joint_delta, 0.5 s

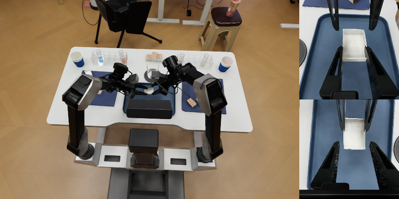R joints 31 118 -91 41 34 -53, 304 -34 116, -1 68 -74, 100 2 0, 46. L joints -28 116 -61 -12 -53 38, 304 9 97, -1 -92 -38, -100 1 1, 32. Camera -177 -21 909, 47 1 -88, 2 -100 1

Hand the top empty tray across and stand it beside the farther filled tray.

R512509518466495511501 L500500500500500500498
